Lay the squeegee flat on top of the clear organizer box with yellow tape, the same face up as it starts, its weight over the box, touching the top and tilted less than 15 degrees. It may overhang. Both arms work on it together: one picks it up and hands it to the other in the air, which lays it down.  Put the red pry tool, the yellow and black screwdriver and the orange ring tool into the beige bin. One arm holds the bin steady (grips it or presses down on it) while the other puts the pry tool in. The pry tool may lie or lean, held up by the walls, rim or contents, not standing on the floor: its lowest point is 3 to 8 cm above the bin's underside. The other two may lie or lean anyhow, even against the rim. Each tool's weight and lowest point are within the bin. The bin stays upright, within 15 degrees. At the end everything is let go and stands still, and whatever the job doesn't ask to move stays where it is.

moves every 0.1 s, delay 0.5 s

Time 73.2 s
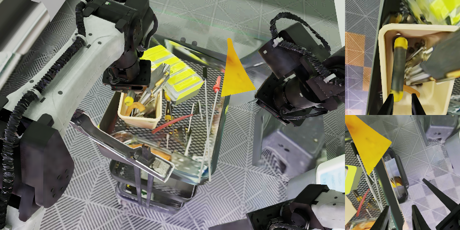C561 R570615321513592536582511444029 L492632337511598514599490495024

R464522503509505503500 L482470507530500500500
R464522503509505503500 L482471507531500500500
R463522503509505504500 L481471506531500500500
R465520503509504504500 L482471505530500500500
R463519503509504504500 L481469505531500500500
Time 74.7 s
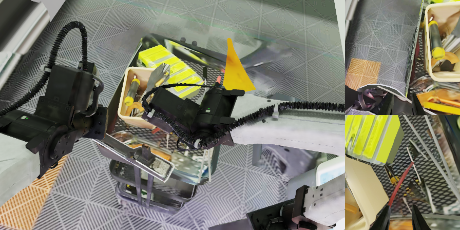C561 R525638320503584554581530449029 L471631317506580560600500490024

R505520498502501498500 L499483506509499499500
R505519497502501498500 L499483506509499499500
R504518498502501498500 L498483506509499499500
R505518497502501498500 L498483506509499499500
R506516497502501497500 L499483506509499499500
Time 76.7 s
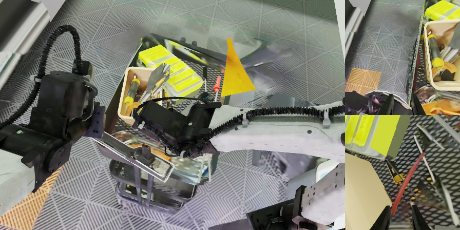C561 R520647322500581558578537449029 L470628320506572570600500491024

R505506498 L500497501
R505507498
R505507498
R505507498
R505507498
R505506498
R505506498
R503503499
R502502500
R502501500
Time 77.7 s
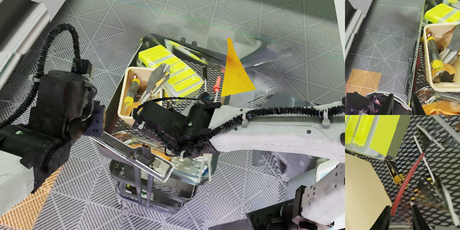C561 R520647322500581558578537449029 L470627321506571570600500491024

R502501499
R502502502499500499500
R503503505498499498500
R503504506497498497500
R503505507496498496500
R504505507495498496500
R501503506496498497500
R497501507496497499500
R495501507497497500500
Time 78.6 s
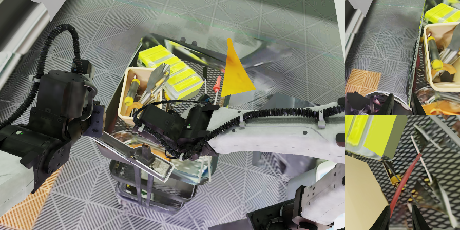C561 R521649322501581558578535449029 L470627321506571570600500491024

R495500507497497500500
R494502507497497501500
R494503507497497501500
R494503507498498501500
R495504506498498501500
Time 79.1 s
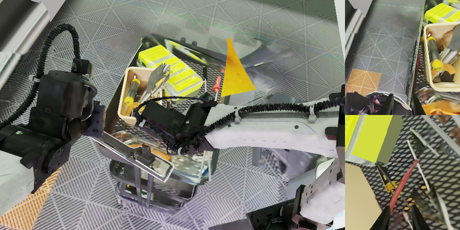C561 R523651324505582557579531448029 L470627321506571570600500491024

R496505505498498501500
R498505504497498501500
R499506503497498500500
R500508503497497499500
R501510503497497499500
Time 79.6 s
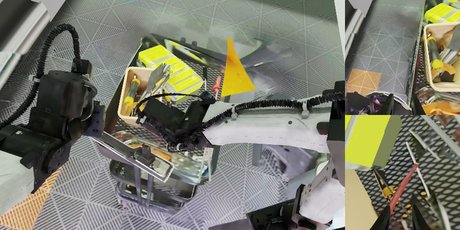C561 R524654326507583556580529448029 L470627321506571570600500491024

R501509503497497499500
R502510503497498500500
R502511502497498499500
R502512503496498499500
R502512503496498499500
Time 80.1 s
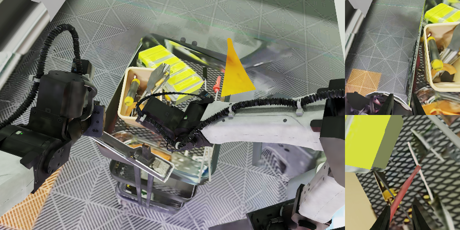C561 R524655327506583556580529448029 L470627321506571570600500491024

R501511504497498500500
R501511504497498500500
R500500500500500500500
R500500500
hold
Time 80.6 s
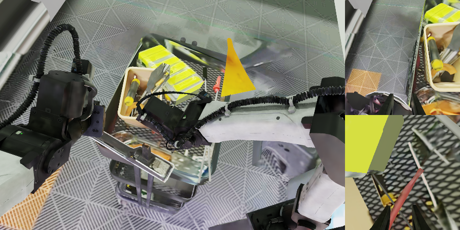C561 R524657329507583556580529448029 L470627321506571570600500491024

hold
R500500500500500500470
R500500500500500500470
R500500500500500500489
R501500500500500500492
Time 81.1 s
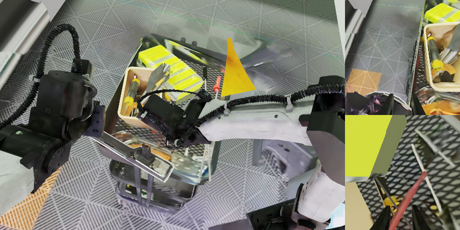C561 R523657330506582557580531448029 L470627321506571570600500491024

R501500500500500500492
R501501500499500499492
hold
hold
hold
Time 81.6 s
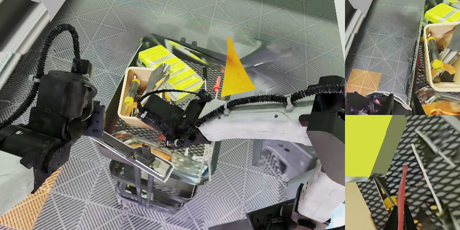C561 R523657330506582557580531448008 L470627321506571570600500491024

hold
R501486496499494501492
R503472491498489502492
R504460489498485502492
R503449489497483503492
R501449495496484503492
R501454500494486501492
R499453505494487501492
R494447506494487503492
R495443502496489503492
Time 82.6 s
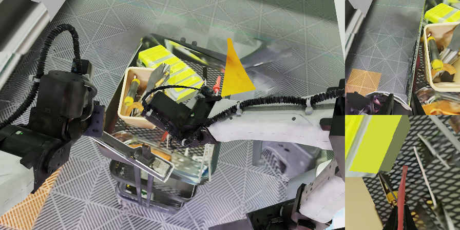C561 R523651329500582557583532454008 L470627321506571570600500491024

R498441498497491503492
R501451494498494502492
R500459495497490502492
R498464497495487502492
R493471499494480503492
